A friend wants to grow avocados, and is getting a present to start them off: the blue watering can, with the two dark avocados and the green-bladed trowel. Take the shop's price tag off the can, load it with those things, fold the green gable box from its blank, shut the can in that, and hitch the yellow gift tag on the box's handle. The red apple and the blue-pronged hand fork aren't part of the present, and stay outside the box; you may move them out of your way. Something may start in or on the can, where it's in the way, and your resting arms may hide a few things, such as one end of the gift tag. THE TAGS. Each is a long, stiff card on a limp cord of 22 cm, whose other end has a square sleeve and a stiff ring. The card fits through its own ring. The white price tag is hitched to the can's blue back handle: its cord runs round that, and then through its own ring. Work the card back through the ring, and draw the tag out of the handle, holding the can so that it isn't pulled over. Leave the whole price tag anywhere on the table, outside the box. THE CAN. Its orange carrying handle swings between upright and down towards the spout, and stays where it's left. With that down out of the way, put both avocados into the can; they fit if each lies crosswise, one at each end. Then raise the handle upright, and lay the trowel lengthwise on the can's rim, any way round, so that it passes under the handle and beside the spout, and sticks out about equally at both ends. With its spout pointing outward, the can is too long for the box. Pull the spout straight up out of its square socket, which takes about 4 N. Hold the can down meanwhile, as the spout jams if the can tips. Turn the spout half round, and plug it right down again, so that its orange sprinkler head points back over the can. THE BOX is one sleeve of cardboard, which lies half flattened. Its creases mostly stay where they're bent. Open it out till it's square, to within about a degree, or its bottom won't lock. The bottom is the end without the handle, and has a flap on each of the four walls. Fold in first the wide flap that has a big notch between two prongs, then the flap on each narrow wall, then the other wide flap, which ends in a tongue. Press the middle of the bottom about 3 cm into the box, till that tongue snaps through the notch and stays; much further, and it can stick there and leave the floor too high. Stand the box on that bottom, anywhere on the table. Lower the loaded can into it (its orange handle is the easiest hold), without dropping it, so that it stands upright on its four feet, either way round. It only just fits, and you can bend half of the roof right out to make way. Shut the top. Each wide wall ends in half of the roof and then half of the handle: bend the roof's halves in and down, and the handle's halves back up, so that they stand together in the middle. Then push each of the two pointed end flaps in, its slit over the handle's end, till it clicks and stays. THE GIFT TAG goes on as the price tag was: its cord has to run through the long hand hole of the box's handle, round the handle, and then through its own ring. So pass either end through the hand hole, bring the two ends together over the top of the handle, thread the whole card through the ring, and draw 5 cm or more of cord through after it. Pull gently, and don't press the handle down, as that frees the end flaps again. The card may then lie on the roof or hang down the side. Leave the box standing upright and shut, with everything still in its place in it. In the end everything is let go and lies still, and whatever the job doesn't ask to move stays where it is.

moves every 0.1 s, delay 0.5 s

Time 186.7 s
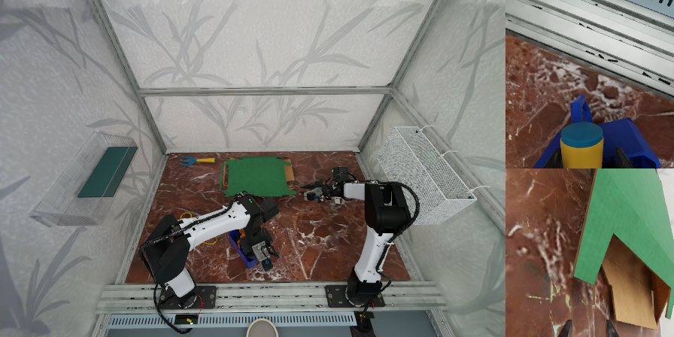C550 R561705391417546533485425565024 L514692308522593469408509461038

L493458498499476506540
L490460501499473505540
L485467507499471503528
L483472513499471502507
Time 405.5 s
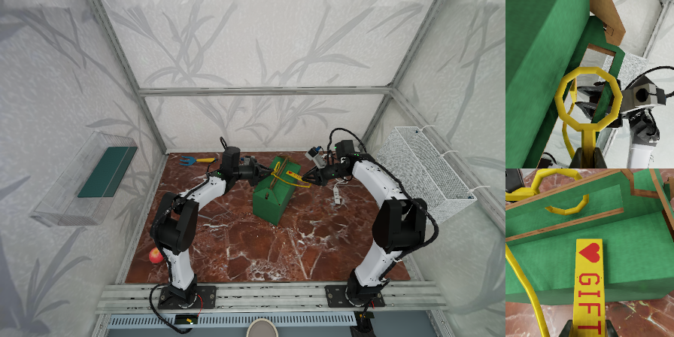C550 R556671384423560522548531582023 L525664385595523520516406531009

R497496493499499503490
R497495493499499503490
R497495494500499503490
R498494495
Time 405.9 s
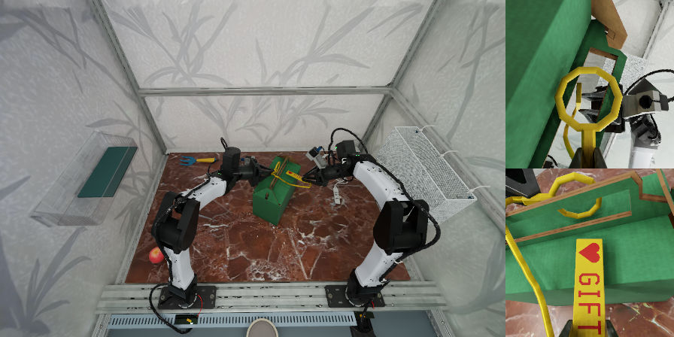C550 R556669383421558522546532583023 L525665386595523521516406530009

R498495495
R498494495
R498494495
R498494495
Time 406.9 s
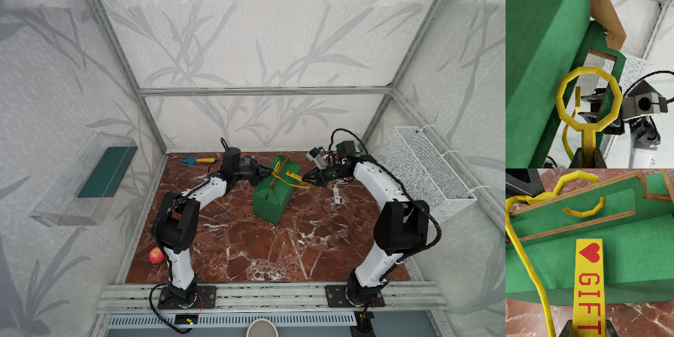C550 R556669382421557521546532583023 L525665386595523522516406530009

hold
R497501502
R493500503
R491500505
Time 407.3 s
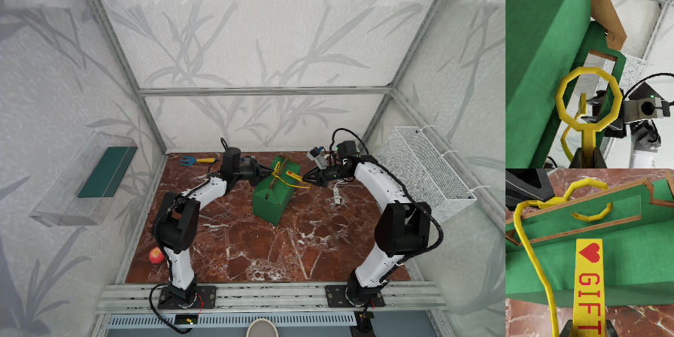C550 R555668381420556521545532583023 L525665386595523522516406530009

R489500507
R487500508
R486500509
R487500511
R487501513
R487503514
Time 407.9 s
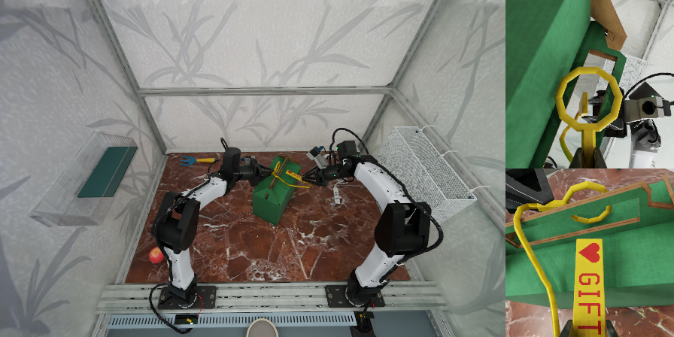C550 R555667382419555522545533583023 L525665386595523522516406530009

R488505515
R488506515
R488505516500501497490
R488505516500502497490
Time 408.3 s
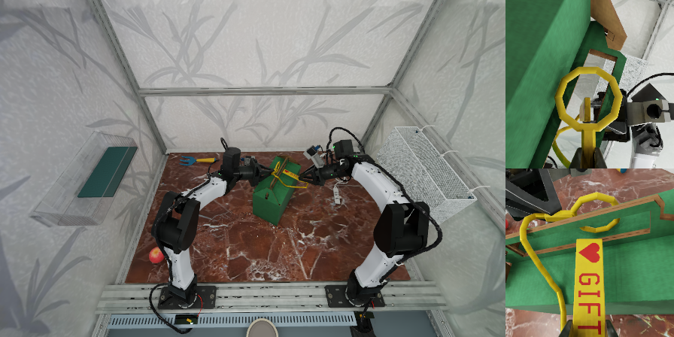C550 R551666382419554521544534583023 L525665386595523522516406530009

R487505517500502497490
R487506517500502497490
R486506518500502497490
R488506516501502497490
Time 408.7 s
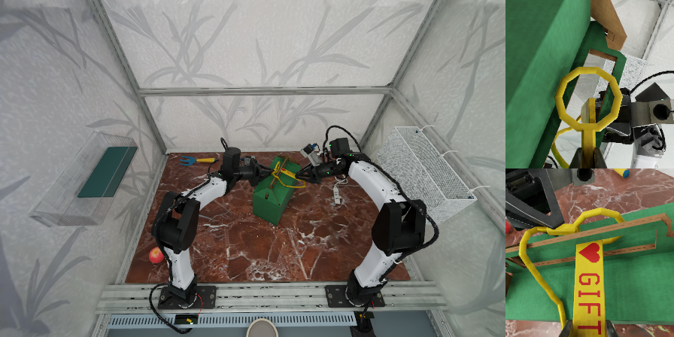C550 R548665383418553520543534584023 L525665386595523522516406530009

R487505515501501497490 L502499497
R486504515502501497490 L504498495
R485504516502500497490 L504498495
R483504516503500498490 L505498493500503499492
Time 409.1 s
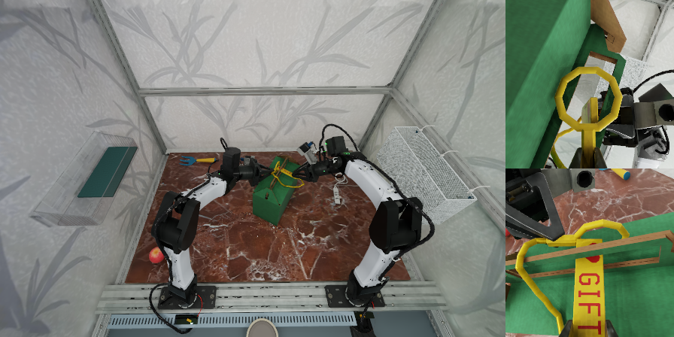C550 R545665385418553520543535583023 L525665387595523523516406530009

R482504516503500498490 L506498492499504499492
R481504516503500498490 L507498490499505499492
R482504516504499498490 L508498490499505499492
R483504515504499498490 L509498488499506499492
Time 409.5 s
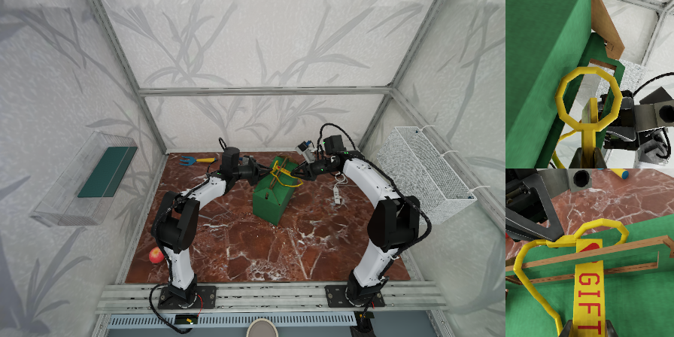C550 R544665386418554520544536582023 L524665388594524525515406530009

R485504513504499498490 L510497487499507499492
R485504512504499499490 L511497486499507499492
R485504512504499499490 L511497486499507499492
R485504512504499499490 L511497486499507499492
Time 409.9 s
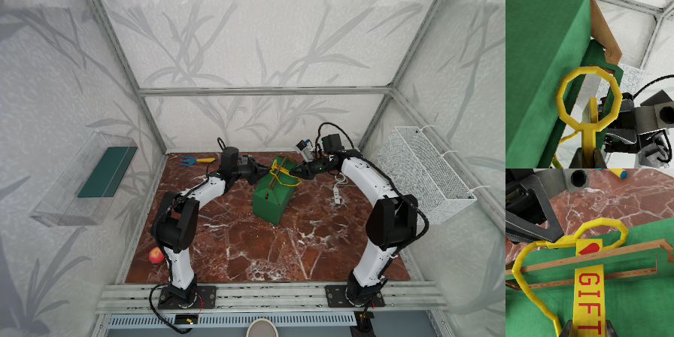C550 R543665388419555520545537581023 L522665389593524527515406531009

R486504512504499499490 L511497486499507499492
R486504512504499499490 L511497486499507499492
R486504512505499499490 L511497486499507499492
R486504512505499498490 L510497486499507499492
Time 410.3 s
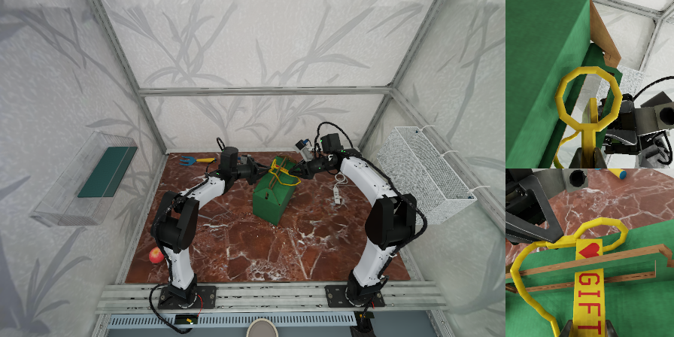C550 R542665388419555520546537581023 L522665390593524528515406531009

R486504512505498499490 L510497487499507499492
R486504512505498499490 L510497487499507499492
R486504512505498499490 L510497487499507499492
R486504512504499499490 L510497487499507499492
R486504512504499499490 L510497487499507499492
R486504512505499499490 L510497487499507499492
R486504512505498499490 L510497487499507499492
R486504512505498499490 L510497487499507499492
R486504512505498498490 L510497487499507499492
R490504510504499499490 L510497487499507499492
R495505507505499499490 L510497487499507499492
R499506505505499498490 L510497487499507499492
R503506503504499498490 L510497487499507499492
R506504500504498499490 L507497490499505499492
R511503497504499499490 L490498511501496500492
R512503495503499499490 L484499518501492501492
R513500496503500499490 L483499521502491501492
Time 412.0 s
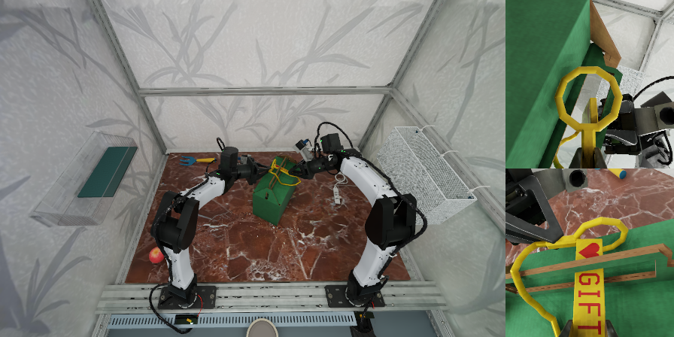C550 R542665388419555520546537581023 L522665389593524527515406531009

R511499497503499499490 L484499521502491501492
R510500497 L484499521502491501492
R510501496 L483499521502491501492
R511502495 L483499521502491501492
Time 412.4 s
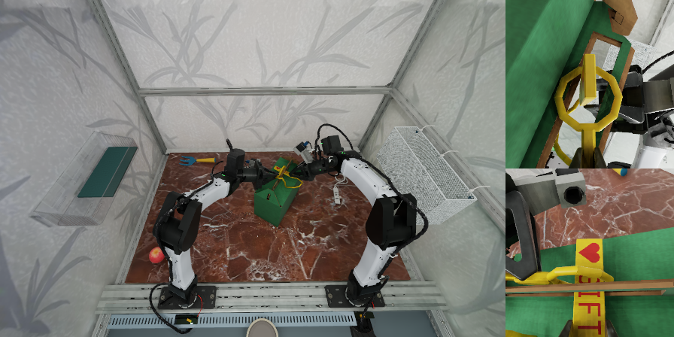C550 R544667387419555520545536582023 L529665381596522514517406531009

R510502496 L483499521502491501492
R507502498 L484499521502491501492
R504502499 L484499521502491501492
R503502500 L486499519502491501492
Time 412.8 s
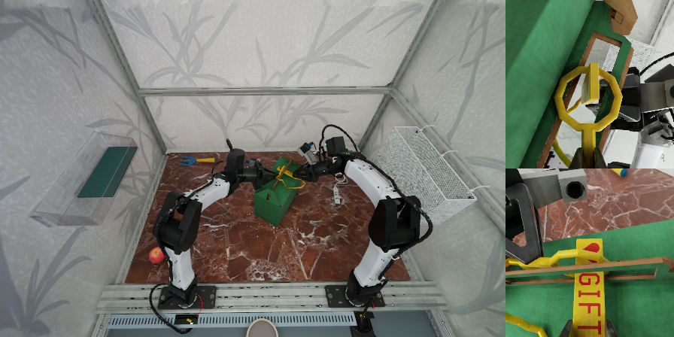C550 R547667386418554520544535583023 L529665381596522514517406531009

R503502500 L486499519502491501492
R503501500 L486499519502491501492
R503501500 L486499519502491501492
R503501500 L486499519502491501492
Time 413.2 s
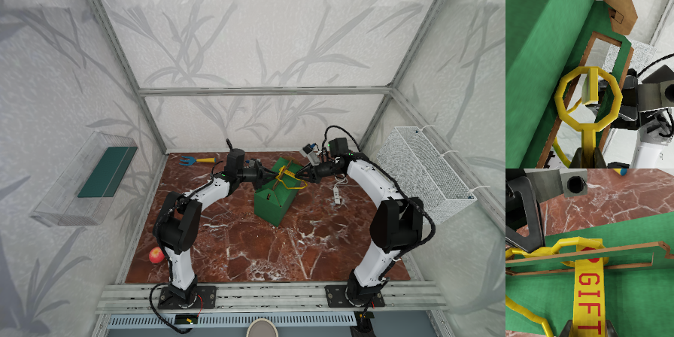C550 R549667385418554520543534583023 L529665381597522514517406531009

R503501500 L486499519502491501492
R502501500 L488499518502492501492
R501501500 L492499513502494501492
L497498508502496501492
L499498506502497500492
L499498505502497500492
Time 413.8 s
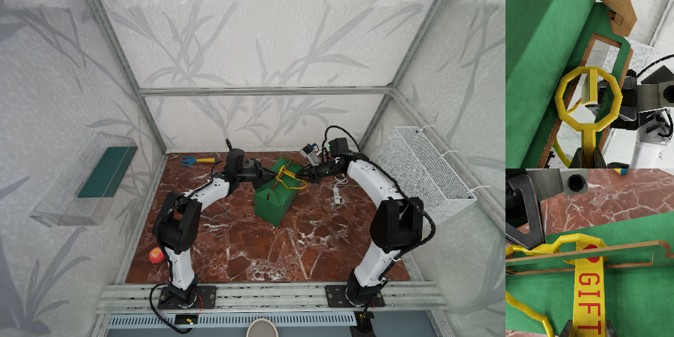C550 R549667385418554520543534583023 L528665382596522515517407531009

L499498505502497500492
L499498505502497500492
L499498505502497500492
L499498505502498500492
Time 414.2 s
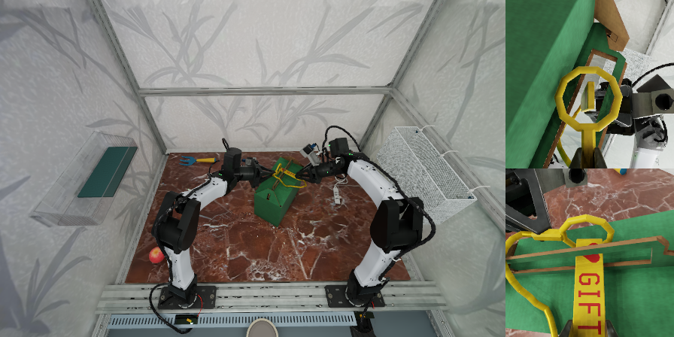C550 R549667385418554520543534583023 L526665384596523519517407532009

L499498504
L499498504
L499498504
L499498504
L499498504
L499498504
L499498504
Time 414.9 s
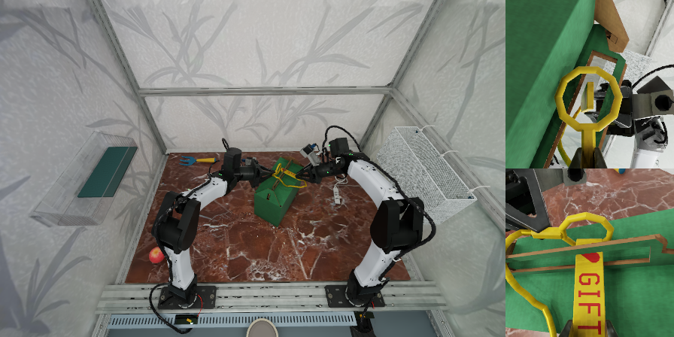C550 R549667385419555521544534583023 L526665384595523519517407532009

L500498503
L500498502
L500498501
hold
hold
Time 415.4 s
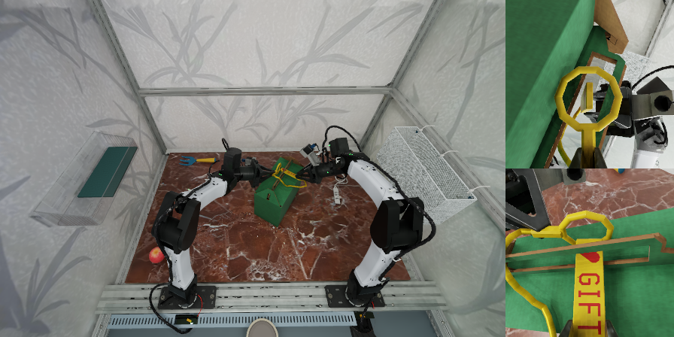C550 R549667385419555521544533583023 L526665385595523520516406531009

L502499500
L503499499
L505499497
L507499496
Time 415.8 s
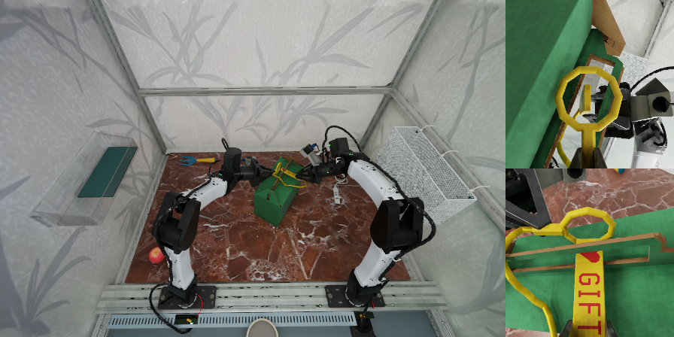C550 R549667385419555521544533583023 L526665385595523521516406531009

L508499495
L508499494
L510499492
L511500491
L509500492
L507500493
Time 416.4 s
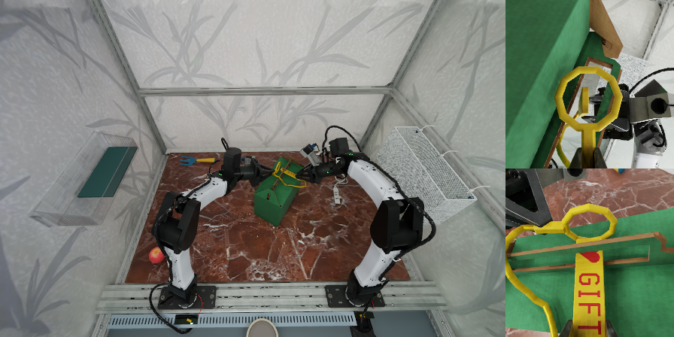C550 R549667385419555521544533583023 L526665386595523522516406530009

R498500501 L505500493
R496499503 L505500493
R494499504 L505500493
R492499506 L505500493
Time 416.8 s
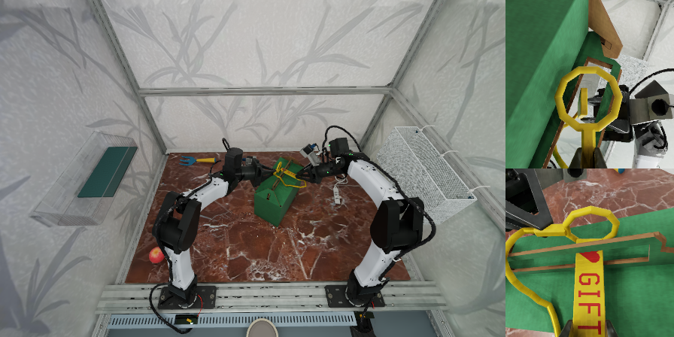C550 R549667385419555521544533583023 L527665386595523523516406530009

R489498509 L505500493
R486498511 L504500493
R486500512 L503500494
R487504512 L501501496
R489507512 L500501497
R489507512 L500501497
